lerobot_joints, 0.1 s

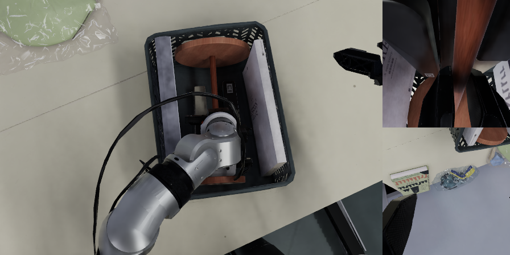R joints -128 -103 86 25 -57 -80 5, 294 -283 282, 67 23 -71, 3 94 33, 83. L joints -97 10 -87 32 47 -27 -52, 343 -94 62, 47 -17 -86, 35 94 0, 11. Camera 151 37 833, 24 -10 -97, -39 -92 0
{"right_j1.pos": -128.3, "right_j2.pos": -103.3, "right_j3.pos": 86.1, "right_j4.pos": 25.4, "right_j5.pos": -56.6, "right_j6.pos": -80.3, "right_j7.pos": 4.9, "right_grip.pos": 99, "left_j1.pos": -96.5, "left_j2.pos": 9.5, "left_j3.pos": -87.0, "left_j4.pos": 31.6, "left_j5.pos": 47.0, "left_j6.pos": -26.5, "left_j7.pos": -51.6, "left_grip.pos": 13}

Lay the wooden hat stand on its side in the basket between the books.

{"right_j1.pos": -128.3, "right_j2.pos": -103.3, "right_j3.pos": 86.1, "right_j4.pos": 25.4, "right_j5.pos": -56.6, "right_j6.pos": -80.3, "right_j7.pos": 4.9, "right_grip.pos": 100, "left_j1.pos": -95.8, "left_j2.pos": 8.9, "left_j3.pos": -87.5, "left_j4.pos": 32.0, "left_j5.pos": 47.6, "left_j6.pos": -26.0, "left_j7.pos": -51.0, "left_grip.pos": 0}
